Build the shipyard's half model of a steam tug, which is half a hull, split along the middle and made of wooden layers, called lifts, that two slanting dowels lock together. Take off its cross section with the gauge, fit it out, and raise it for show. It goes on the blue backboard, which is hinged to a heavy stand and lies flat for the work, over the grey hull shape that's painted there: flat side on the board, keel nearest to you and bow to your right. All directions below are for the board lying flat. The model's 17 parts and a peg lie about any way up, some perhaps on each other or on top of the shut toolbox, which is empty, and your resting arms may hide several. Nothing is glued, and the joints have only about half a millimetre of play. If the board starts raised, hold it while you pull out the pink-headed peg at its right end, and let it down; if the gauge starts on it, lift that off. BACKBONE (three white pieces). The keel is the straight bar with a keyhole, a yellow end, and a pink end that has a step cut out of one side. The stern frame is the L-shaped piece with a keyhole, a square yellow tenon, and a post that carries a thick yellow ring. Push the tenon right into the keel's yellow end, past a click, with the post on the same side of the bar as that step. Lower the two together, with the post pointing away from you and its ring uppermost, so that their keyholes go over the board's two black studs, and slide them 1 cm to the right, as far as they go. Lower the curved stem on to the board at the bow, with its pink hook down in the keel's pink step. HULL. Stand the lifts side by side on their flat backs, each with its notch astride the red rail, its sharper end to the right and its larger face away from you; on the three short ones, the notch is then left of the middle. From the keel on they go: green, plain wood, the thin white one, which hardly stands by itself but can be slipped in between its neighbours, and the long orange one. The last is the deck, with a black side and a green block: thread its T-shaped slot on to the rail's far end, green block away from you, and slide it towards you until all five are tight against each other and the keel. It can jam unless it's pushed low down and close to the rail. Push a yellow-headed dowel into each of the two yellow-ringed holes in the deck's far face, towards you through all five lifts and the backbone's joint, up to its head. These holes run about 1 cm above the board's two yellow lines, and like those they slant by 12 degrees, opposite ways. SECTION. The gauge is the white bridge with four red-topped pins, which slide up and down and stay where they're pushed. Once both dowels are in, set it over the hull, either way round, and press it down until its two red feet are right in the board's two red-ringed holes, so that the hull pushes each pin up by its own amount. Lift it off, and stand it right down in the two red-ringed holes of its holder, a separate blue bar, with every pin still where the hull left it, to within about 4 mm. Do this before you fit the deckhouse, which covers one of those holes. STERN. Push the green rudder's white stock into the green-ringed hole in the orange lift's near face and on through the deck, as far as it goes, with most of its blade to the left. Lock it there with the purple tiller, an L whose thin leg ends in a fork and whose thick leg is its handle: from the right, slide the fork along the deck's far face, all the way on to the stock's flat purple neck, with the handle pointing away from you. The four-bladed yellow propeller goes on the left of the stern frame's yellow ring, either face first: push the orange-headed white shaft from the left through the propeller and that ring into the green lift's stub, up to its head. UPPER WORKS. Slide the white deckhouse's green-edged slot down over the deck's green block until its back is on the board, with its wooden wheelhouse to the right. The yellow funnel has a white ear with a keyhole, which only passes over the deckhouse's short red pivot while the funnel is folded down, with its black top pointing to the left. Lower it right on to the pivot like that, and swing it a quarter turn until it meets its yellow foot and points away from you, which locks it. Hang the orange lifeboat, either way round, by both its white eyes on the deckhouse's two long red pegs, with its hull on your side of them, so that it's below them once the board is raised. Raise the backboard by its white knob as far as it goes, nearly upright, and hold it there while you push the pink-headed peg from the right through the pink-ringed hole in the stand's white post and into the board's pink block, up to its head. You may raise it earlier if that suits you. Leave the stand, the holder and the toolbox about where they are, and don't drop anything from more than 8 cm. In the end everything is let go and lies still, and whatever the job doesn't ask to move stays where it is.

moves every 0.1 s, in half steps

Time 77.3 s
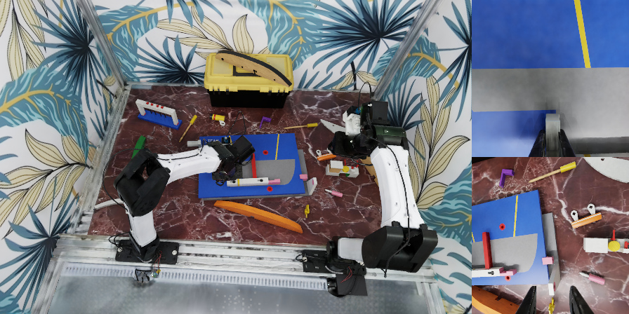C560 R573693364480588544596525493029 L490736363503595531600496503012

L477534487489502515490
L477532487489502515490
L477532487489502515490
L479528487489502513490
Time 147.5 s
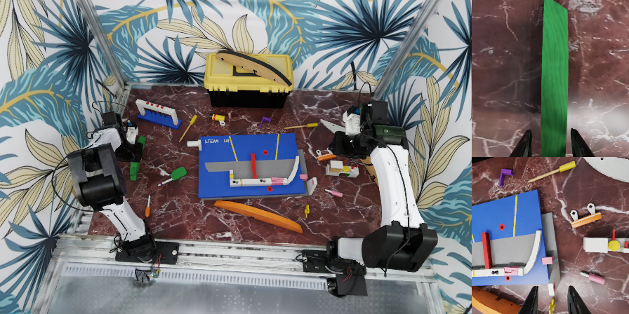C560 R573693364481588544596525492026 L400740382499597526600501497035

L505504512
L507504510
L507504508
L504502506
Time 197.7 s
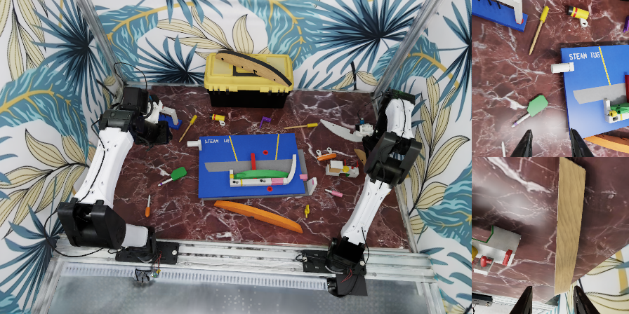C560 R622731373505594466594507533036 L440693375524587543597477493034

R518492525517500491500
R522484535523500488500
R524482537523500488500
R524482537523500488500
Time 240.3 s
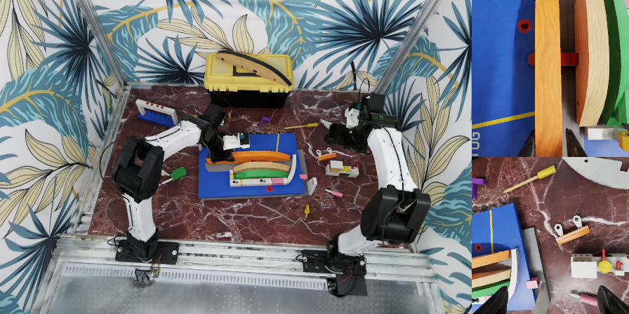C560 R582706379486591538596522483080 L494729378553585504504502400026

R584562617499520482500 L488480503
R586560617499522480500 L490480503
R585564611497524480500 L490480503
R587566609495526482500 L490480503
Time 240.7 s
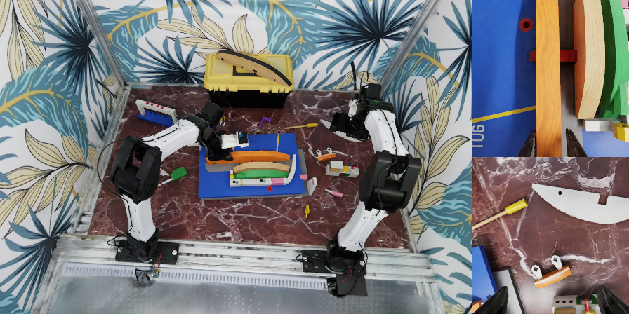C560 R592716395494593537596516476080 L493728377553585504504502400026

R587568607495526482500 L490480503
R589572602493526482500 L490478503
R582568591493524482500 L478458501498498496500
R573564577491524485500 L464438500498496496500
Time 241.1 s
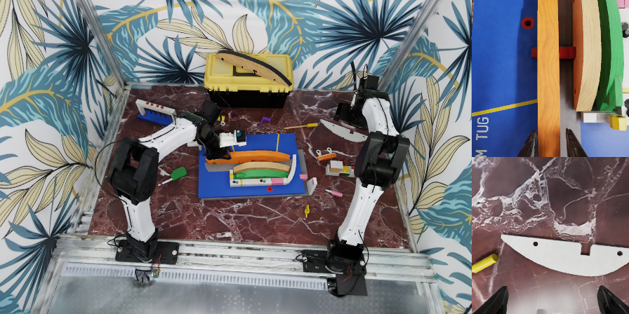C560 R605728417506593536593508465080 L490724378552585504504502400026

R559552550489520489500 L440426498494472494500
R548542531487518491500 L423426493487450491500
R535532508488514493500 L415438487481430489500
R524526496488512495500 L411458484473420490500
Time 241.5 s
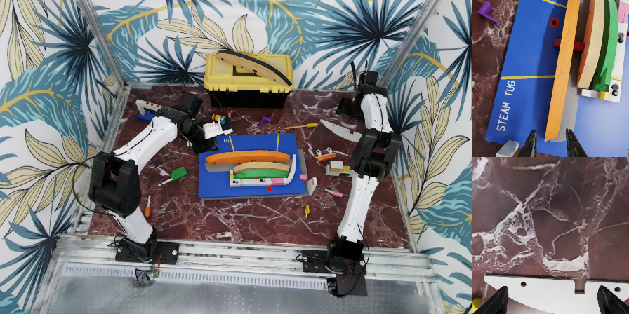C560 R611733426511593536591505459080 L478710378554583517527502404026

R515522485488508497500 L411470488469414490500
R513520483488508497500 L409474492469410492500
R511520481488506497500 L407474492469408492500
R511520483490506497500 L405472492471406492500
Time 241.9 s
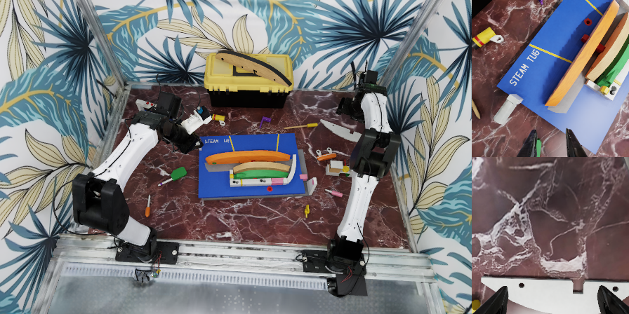C560 R612733426512593534591504458080 L464703377548582530564491423026

R511520483490506497500 L403472492471406490500
R509520485490506497500 L403474492469406490500
R509520485492504499500 L409478492471412490500
R507514490494504498500 L417476493473418492500
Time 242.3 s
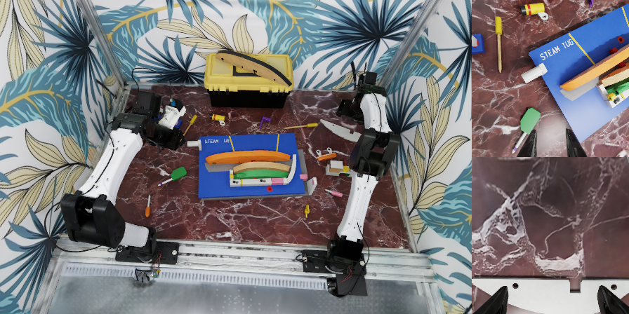C560 R613735425513594531590502457080 L450697375536585539589481458026

R504506494 L432474498482432493500
R502502496 L442476500486442495500
L458484499488456497500
L468490500490466497500
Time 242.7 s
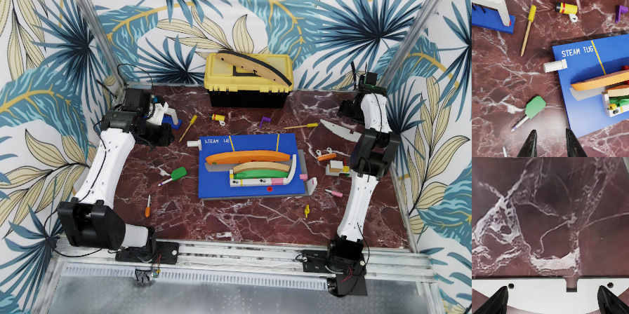C560 R613735424514594530590501456080 L443694374527587541596478483026

L480494503494478498500
L484498505498484498500
L490498507500488500500
L491496509500490500500
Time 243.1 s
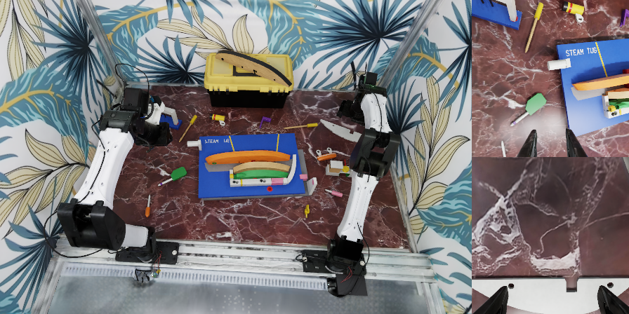C560 R613735424514594530590501456080 L441693373526587541597477489026

L491498509500492500500
L493498508500494500500
L495498508
L497500508
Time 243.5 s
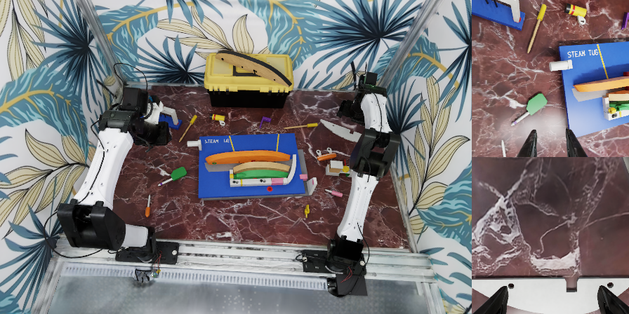C560 R613735424514594530590501456080 L441693374525587542597477491026

L498502506
L498504506
L498504506
L500502504
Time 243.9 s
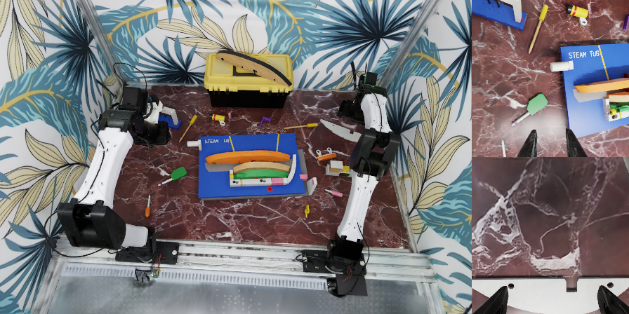C560 R613735424514594530590501456080 L440693374524588542597477492026

hold
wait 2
R500512502
R502524506
R503534510
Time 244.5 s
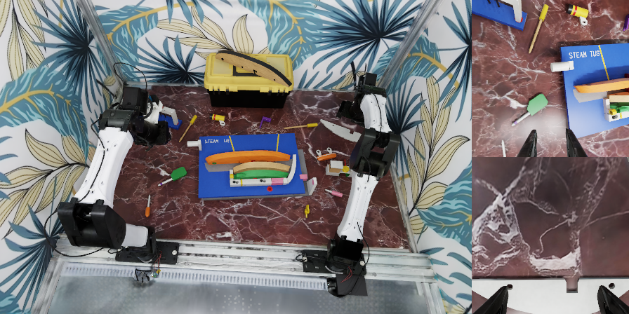C560 R613737424514595529590500456080 L440693374524588542597477492026

R505536512
R505526512
R505518512
R505512514
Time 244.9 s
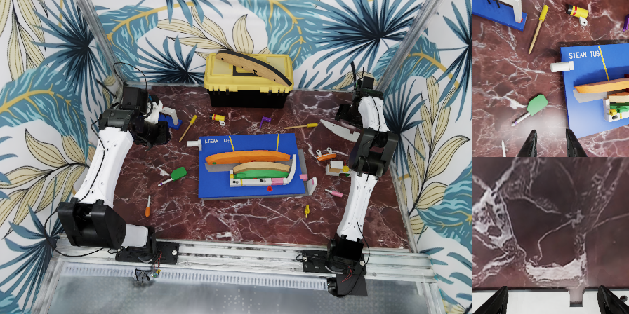C560 R613742424514595528590500456080 L440693374524587542597477492026

R505514512
R505512510
R505516508
R503516508
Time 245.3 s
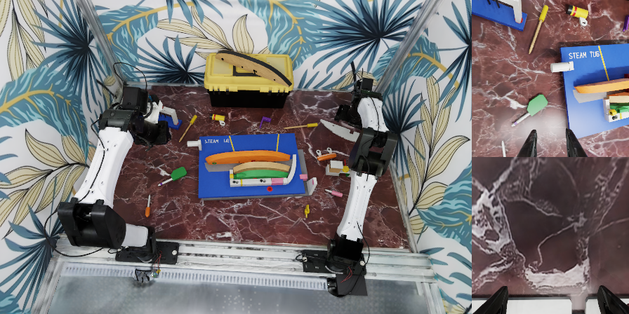C560 R614744425514595529590500456080 L440693374524587542597477492026

R502514506
R502510506
R502504506
R505500508
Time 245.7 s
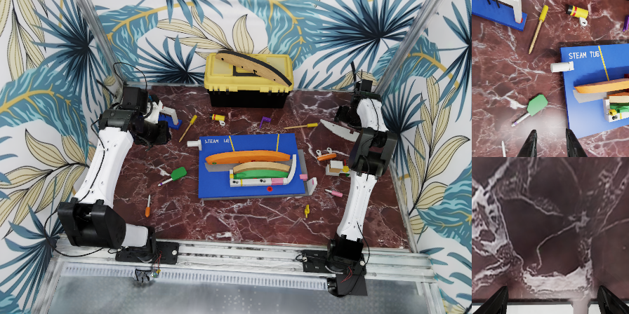C560 R614745425514595529590500456080 L440693374524587542597477492026

R502500506
R502500506
R502502504
hold
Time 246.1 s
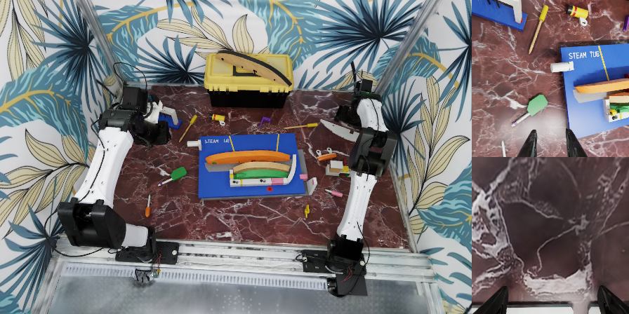C560 R614745425514594530590500456080 L440693374524587542597477492026

hold
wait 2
R498504500
R500506500
R500508500
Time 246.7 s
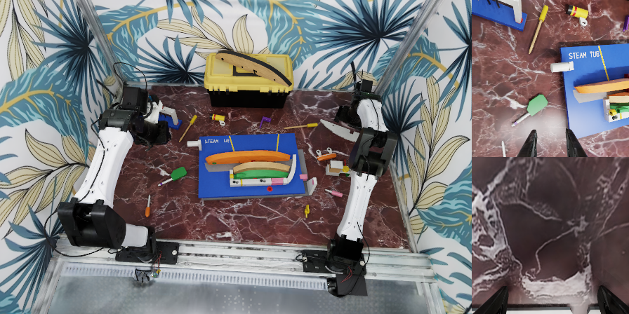C560 R614746425514594530589501455080 L440693374524587542597477492026

R500508500
R500508500
R500510498
R498512498
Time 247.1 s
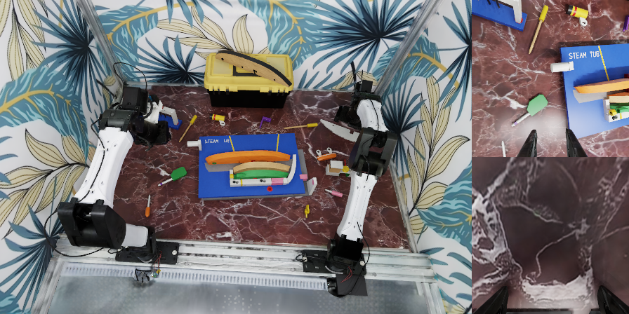C560 R615746426515594531589501455080 L440693374524587542597477492026

R500500500500500500500
R500500500
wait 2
R497502490
R495500480
R492502468
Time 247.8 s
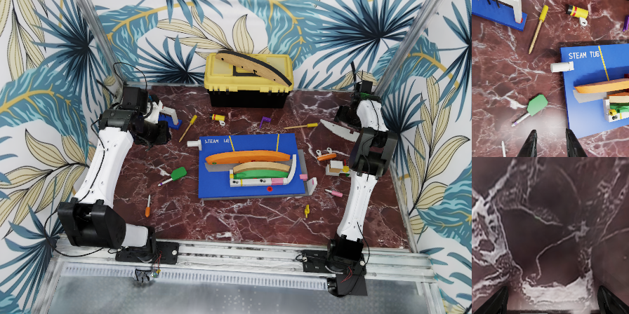C560 R615746426515593533590501456080 L440693374524587542597477492026

R491502456
R489502447
R486502441494502502500
R484502435492502503500
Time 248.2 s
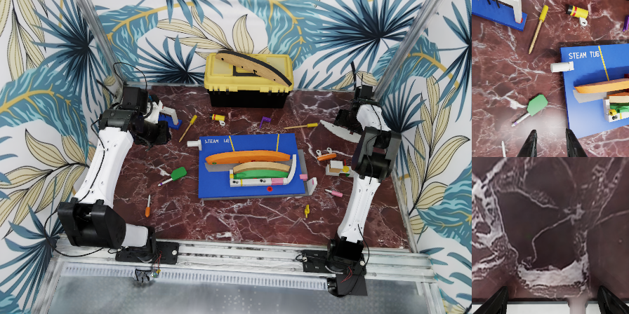C560 R614746422516592535590501456080 L440693374524587542597477492026

R484500433492502505500
R486500437492502505500
R486500443492502505500
R487500449492502505500
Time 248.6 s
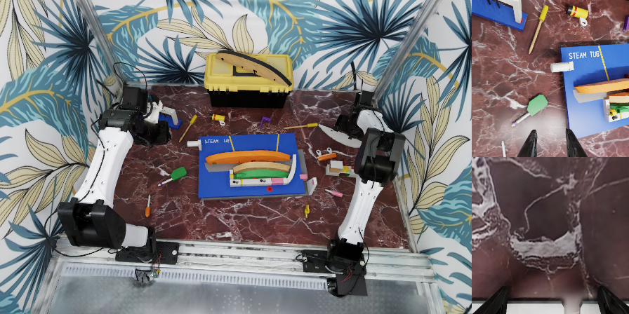C560 R612746416516592535590501456080 L440693374524587542597477492026

R489500459492502505500
R489500459492502505500
R489500459490502505500
R489500455490502505500
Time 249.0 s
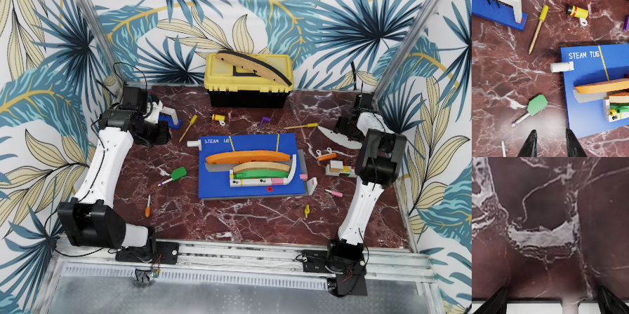C560 R612746413516592536590501456080 L440693374524587542597477492026

R489500453490502505500
R489500453490502505500
R489500459490502505500
R492500466490502505500
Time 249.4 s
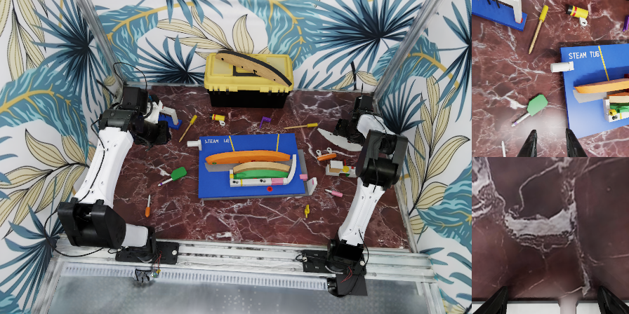C560 R611746411516592536590501456080 L440693374524587542597477492026

R492500468490502505500
R492500468490502505500
R492500468490502505500
R492500470490502505500
R492500474492502505500
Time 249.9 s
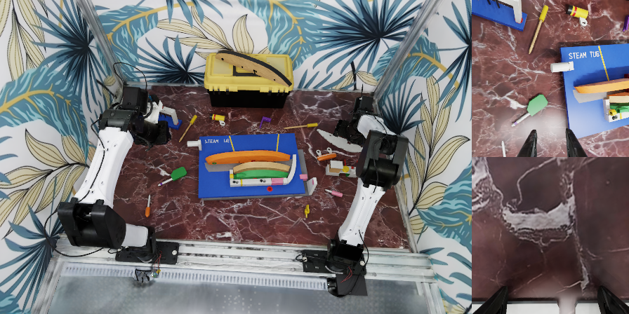C560 R611746409516593534590501456080 L440693374524587542597477492026

R495498480494502502500
R495498486
R498498494
hold
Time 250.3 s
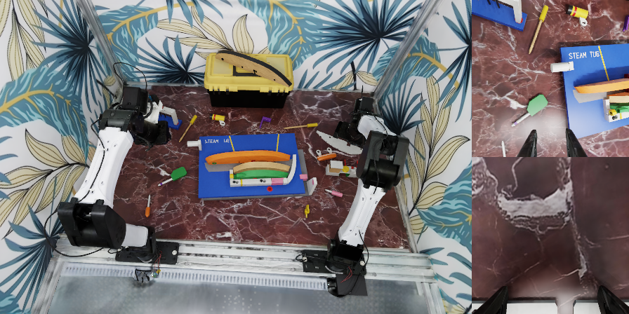C560 R610746407515594532590501456080 L440693374524587542597477492026

hold
hold
R498478504498494500500
R498458504496486498500
R494450502492460497500
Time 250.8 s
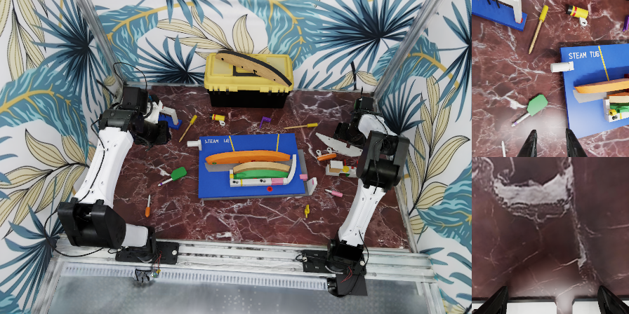C560 R609745404513596526591500458080 L440693374524587542597477492026

R495444510492434493500
R493446516493414490500
R491450517493404488500
R489462513491400489500
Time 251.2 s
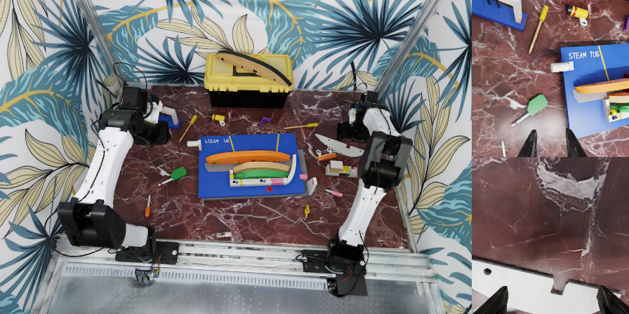C560 R608739402505598521600496492080 L440693374524587542597477492026

R487470509487398489500
R487478509485396491500
R486488505483396491500
R484492501481396491500
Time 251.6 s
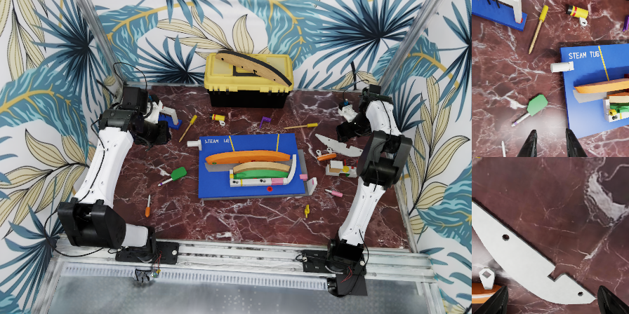C560 R607735401501599514592494538080 L440693374524587542597477492026

R484490497481396491500
R488488499484402493500
R486490499486408493500
R486494501488422493500
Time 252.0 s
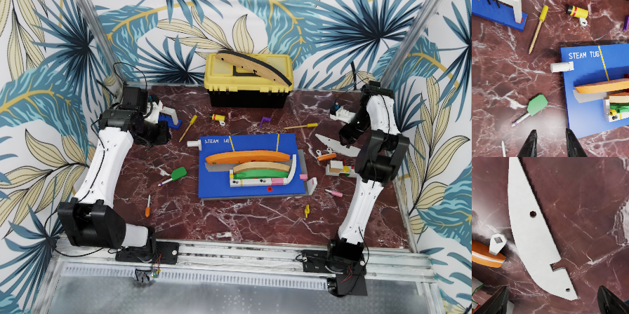C560 R605732399499600504568498573080 L440693374524587542597477492026

R488498501488432493500
R492500507492448495500
R499502510496460496500
R501504512500474496500
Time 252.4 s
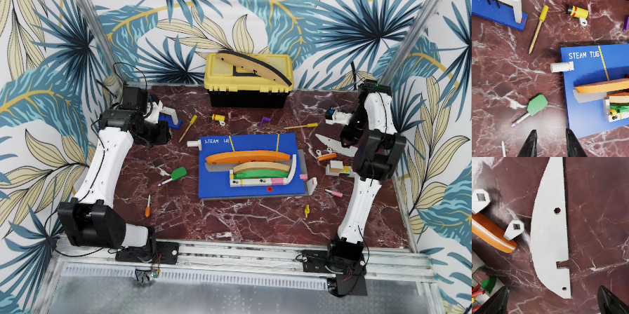C560 R604731397499600498550502586080 L440693374524587542597477492026

R501504516502482496500
R501506518504488496500
R501506520506490498500
R501506522506492498500
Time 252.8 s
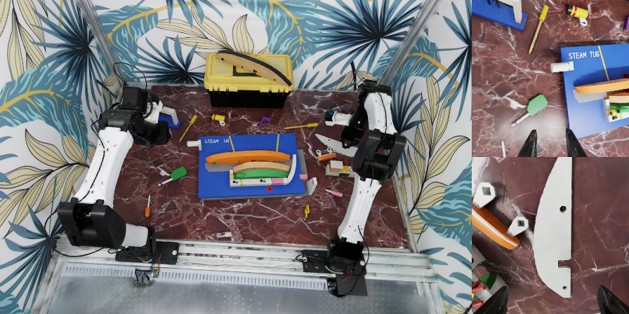C560 R604731397500600497547503588080 L440693374524587542597477492026

R501504522506494498500
R501504520506496498500
R501502512
R502498506
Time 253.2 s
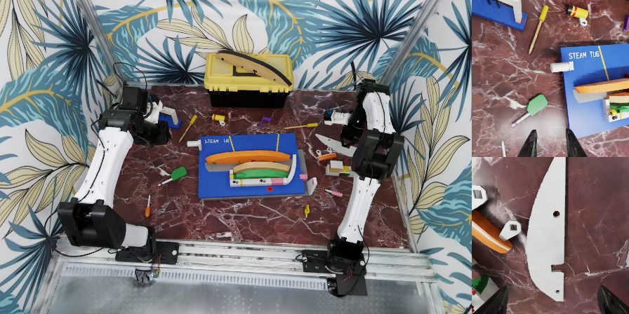C560 R604732399501600499544501590080 L440693374524587542597477492026

hold
hold
hold
hold
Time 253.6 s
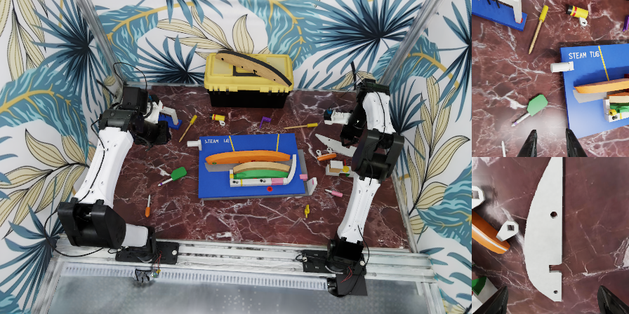C560 R604732400501600499544500590080 L440693374524587542597477492026

R491498489500498500487
R483498481500494502487
R483494483500494502493
R488476495506494500500
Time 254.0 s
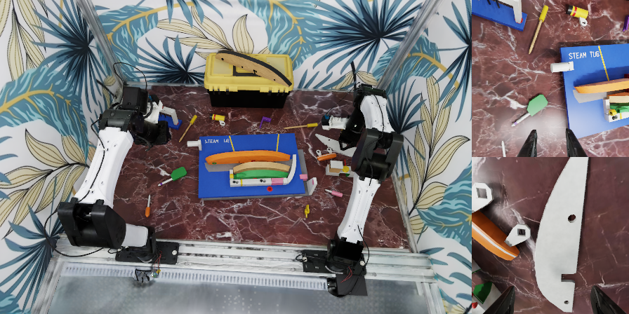C560 R603736397500600495543505590068 L440693374524587542597477492026

R492464507512496499500
R494466504510498499500
R494470502508498499500
R494472500506498500500
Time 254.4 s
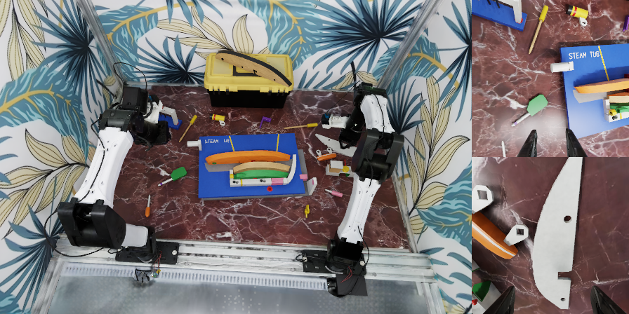C560 R603734397500600497542502591068 L440693374524587542597477492026

R494476500
R496484500
R498494498
R498504496
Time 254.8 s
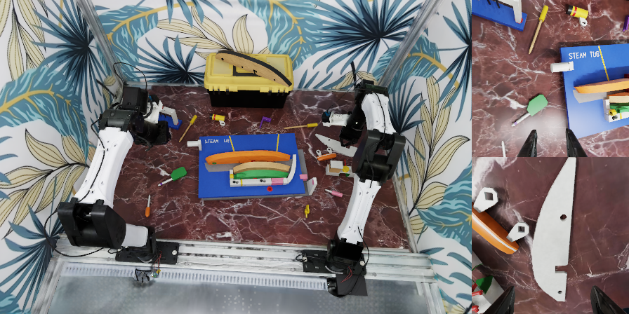C560 R602731398501600500541500591068 L440693374524587542597477492026

R498504496
R498504496
hold
hold
R500524498
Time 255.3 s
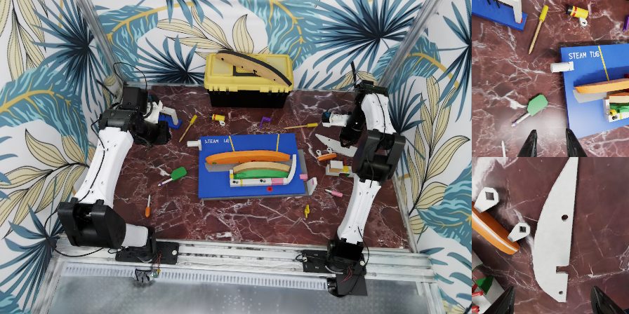C560 R602732397501600499541500591068 L440693374524587542597477492026

R498542500
R500552502
R503534512
R503530516
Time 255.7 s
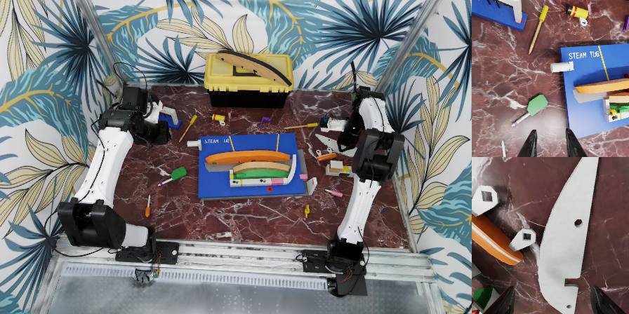C560 R602738396500600497541503591068 L440693374524587542597477492026

R503530516
R501534510
R501530510502500502500
R501524510
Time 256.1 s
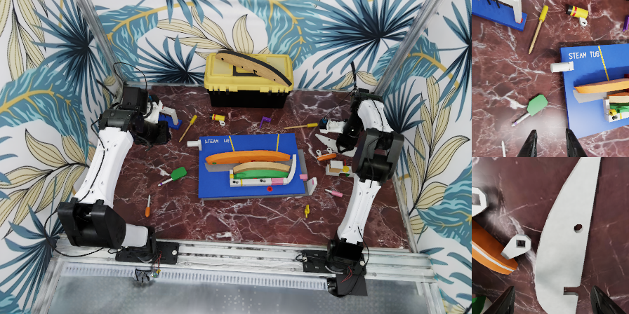C560 R602740396500600498541501591068 L440693374524587542597477492026

R503524510
R503530508
R502536506
R502538504
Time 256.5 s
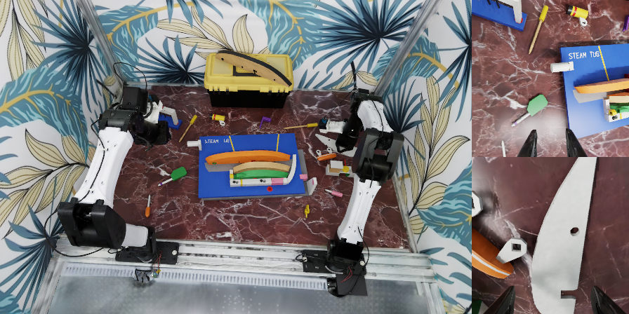C560 R602741397500600500541500591068 L440693374524587542597477492026

R502534504
R502530504
R502528502
R502528502
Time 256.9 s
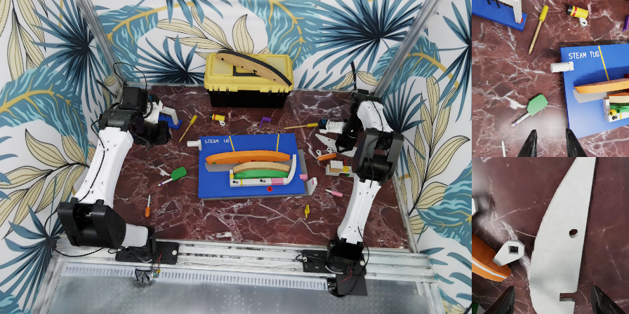C560 R602742397500600500541500591068 L440693374524587542597477492026

R502528500
R502528502
R502526500
R502522498
